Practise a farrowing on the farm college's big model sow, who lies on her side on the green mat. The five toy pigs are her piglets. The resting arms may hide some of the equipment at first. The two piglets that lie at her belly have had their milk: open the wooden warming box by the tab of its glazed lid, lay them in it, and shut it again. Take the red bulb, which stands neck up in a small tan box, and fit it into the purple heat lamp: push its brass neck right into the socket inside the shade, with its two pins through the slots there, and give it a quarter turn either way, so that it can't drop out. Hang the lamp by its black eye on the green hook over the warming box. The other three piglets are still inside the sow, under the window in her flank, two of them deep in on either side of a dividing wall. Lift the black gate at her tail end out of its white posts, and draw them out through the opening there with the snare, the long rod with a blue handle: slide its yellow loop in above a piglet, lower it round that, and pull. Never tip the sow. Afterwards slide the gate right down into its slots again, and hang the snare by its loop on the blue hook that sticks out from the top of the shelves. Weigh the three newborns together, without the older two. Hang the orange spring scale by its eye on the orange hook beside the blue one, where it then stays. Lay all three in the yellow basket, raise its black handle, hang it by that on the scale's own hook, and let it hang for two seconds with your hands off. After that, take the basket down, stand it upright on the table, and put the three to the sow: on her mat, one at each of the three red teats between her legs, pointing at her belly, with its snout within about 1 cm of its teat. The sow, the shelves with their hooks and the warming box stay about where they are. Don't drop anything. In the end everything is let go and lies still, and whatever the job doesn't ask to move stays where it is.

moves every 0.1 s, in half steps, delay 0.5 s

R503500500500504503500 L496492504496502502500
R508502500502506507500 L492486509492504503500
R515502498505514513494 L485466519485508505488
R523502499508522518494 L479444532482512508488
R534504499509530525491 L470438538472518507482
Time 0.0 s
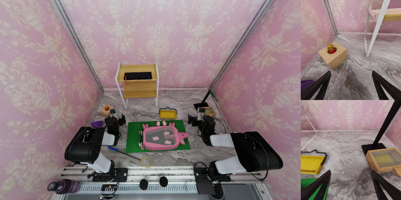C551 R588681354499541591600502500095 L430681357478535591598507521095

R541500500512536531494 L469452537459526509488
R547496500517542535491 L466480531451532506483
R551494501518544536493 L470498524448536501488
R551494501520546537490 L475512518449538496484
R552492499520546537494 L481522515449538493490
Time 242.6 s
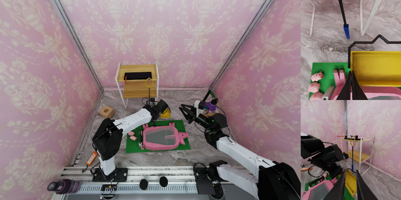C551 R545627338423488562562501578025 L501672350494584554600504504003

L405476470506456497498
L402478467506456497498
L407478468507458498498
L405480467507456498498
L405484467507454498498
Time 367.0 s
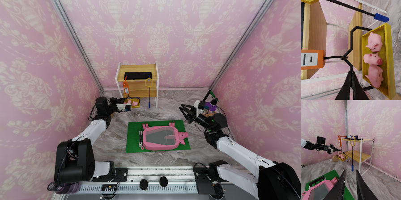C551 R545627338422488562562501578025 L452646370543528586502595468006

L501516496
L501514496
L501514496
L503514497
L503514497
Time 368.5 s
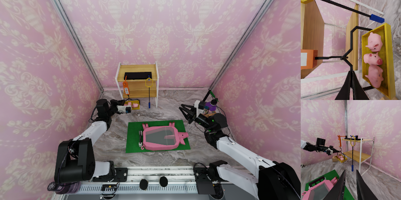C551 R545627338422488562562501578025 L452650369543528586503595468006

L497508500496496502535
L497508500496496502525
L497510500
L497510500
L497508500
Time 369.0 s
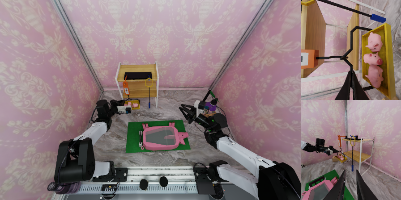C551 R545627338422488562562501578025 L452650369543526586503595470010

L491506489
L486502479
L486502476
L488498472
L488496472
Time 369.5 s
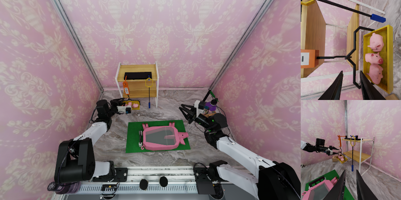C551 R545627338422488562562501578025 L452650369543526586503595470039

L489502471
L490504472
L493506478
L493506478
L493504478
L493504478
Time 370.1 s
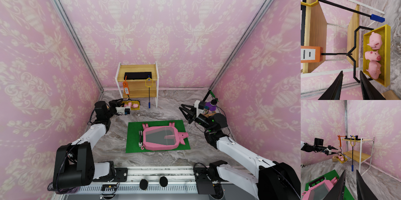C551 R545627338422488562562501578025 L450648366542525587503596471039

L495506482
L497508486
L498510487
L500510489
L498508490
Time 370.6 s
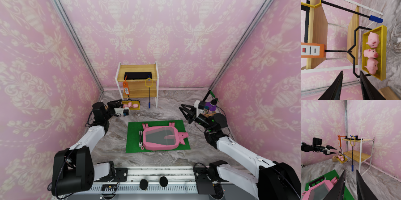C551 R545627338422488562562501578025 L449648363542525587504595470039

L498508490
L498508490
L498508490
L498508490
L498506490
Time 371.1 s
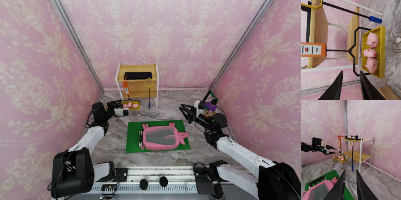C551 R545627338422488562562501578025 L449647362542526587504595470039

L498504493
L498504496
L499504499
hold
hold
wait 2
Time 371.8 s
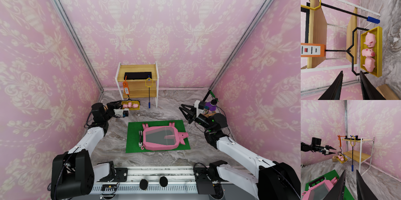C551 R545627338422488562562501578025 L449648361542527586503595469039

hold
hold
hold
hold
hold
hold
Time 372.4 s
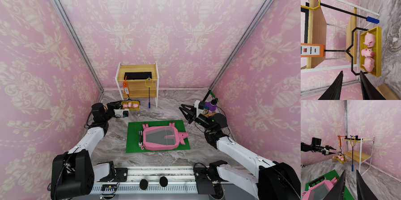C551 R545627338422488562562501578025 L449648361542527586503595468039

hold
hold
hold
hold
hold
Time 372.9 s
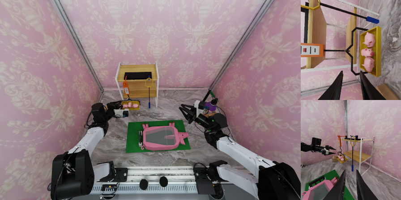C551 R545627338422488562562501578025 L449649361542528586503595468039

hold
hold
hold
hold
hold
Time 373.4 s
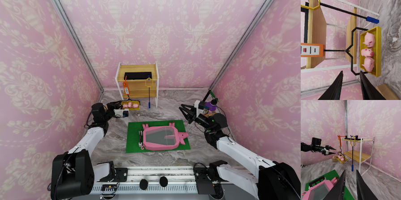C551 R545627338422488562562501578025 L449649361542528586503595468039

hold
hold
hold
hold
hold
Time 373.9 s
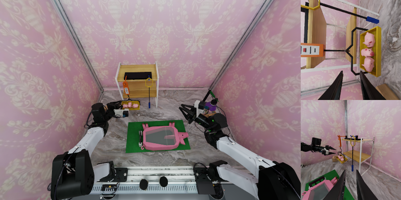C551 R545627338422488562562501578025 L449649361542528586503595468039

hold
hold
L503504511501504499500
L506506520501506499500
L512510531503508500495
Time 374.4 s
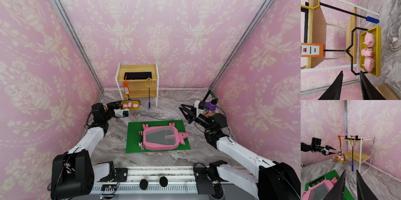C551 R545627338422488562562501578025 L449649361542528586503595468039

L516510539504512498495
L520500543508514500494
L523486543513514498500
L523482537514512499500
L525480532513512498500
L525482529510510498500
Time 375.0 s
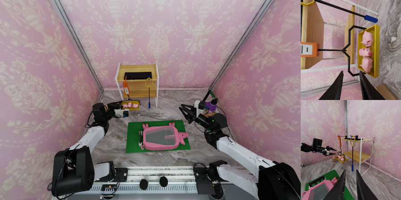C551 R545627338422488562562501578025 L448652362542530586503594466037

L524482527508508500500
L519484523507508498500
L515486519507506498500
L510488515507504498468
L512488514504504498468
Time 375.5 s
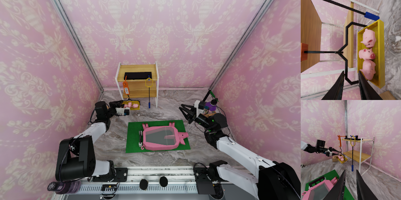C551 R545627338422488562562501578025 L449654368545529585502594467033

L512490514504504498488
L510492512504504498500
L510492512
L510492512
L509484511501502499496
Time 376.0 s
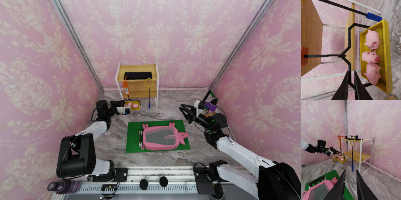C551 R545627338422488562562501578025 L451653369546527585501595469009

L509476508501498499496
L510468507499496499496
L509460505499492499495
L507454504499492499496
L504454504500492497496
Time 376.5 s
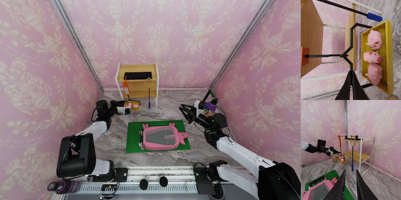C551 R545627338422488562562501578025 L451653370546527585501595470006

L504458504
L504462504
L507460504
L507456504
L509454505
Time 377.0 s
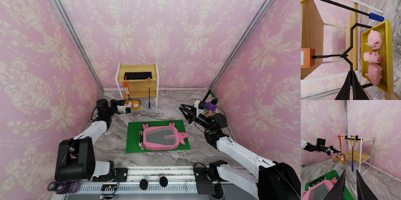C551 R545627338422488562562501578025 L452650369543528586501595468006

L509452505506502497495
L509458505506502497495
L509462505506502497495
L510464507508502497496
L509462508508502497496
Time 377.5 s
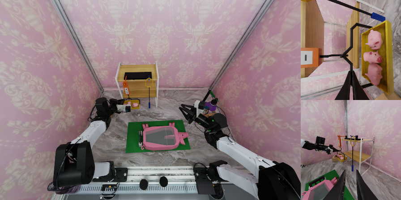C551 R545627338422488562562501578025 L451647368541531586502594466006

L509462508510502498496
L509462508510502498495
L509462508510502498495
L509462508510502498495
L509462508508502497496
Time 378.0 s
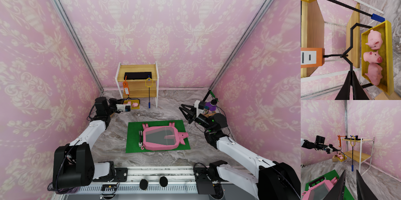C551 R545627338422488562562501578025 L451646368541532586502593464006

L509466508508502497496
L506474505506502497495
L504484504
L503486503
L503486503
L503486503
L503486503
L503486503
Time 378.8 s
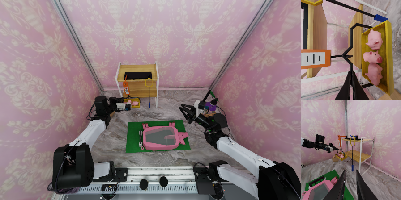C551 R545627338422488562562501578025 L452643369541530586502594467006

L504486504
L504486504
L504488501
L504492501
L504492501
L504492501
L504492501
L504492501
L504492501
L504492501
L504494501
L503494500
L503496500
hold
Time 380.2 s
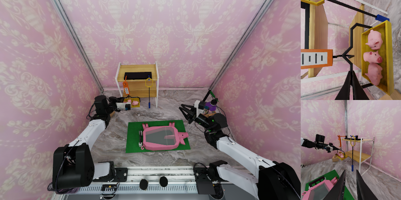C551 R545627338422488562562501578025 L452643369541529586502594467006

hold
L498496496500498500496
L495494490499496501496
L494494486497494500496
L492498482494492500496
L492508476493492502496
L490516469490494502496
L492524465490494502495
L493534461490494502495
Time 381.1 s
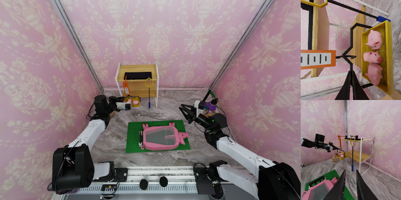C551 R545627338422488562562501578025 L452641369542528586503595468006

L494542459487496502495
L491542459486496501496
L493540452485496502495
L495542441483496501495
L490548434480488501496
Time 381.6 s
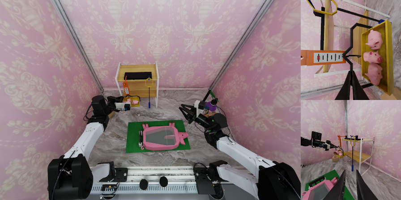C551 R545627338422488562562501578025 L452636364541526587503595470006

L486556433477480498495
L473568447477466498495
L462576462477454495496
L451582474477444495496
L444578478480438495496
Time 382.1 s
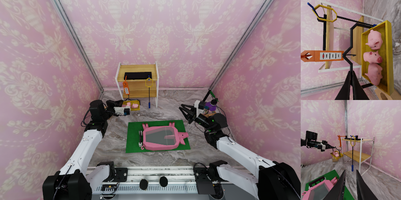C551 R545627338422488562562501578025 L453635355541527587503595469006

L438572478483434495495
L434566477484432496496
L431564477486430498495
L428564474487428499495
L428564472487428499496
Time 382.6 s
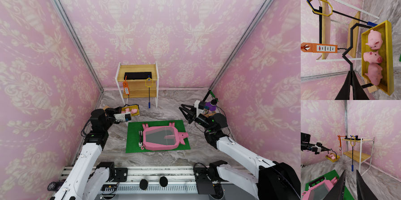C551 R545627338422488562562501578025 L451641346526531591511593465006

L427562467487428499495
L425558466489428500495
L426560465489428500496
L428566463487428502496
L429564459486430503496
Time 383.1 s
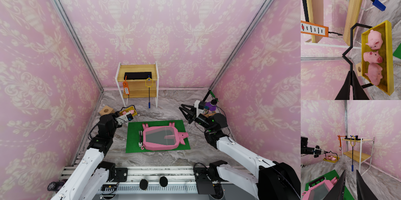C551 R545627338422488562562501578025 L445648342497536593526591466006

L432556459489432503496
L435546459492436506495
L442532463495442506495
L448522465497446506496
L453526468499454507496
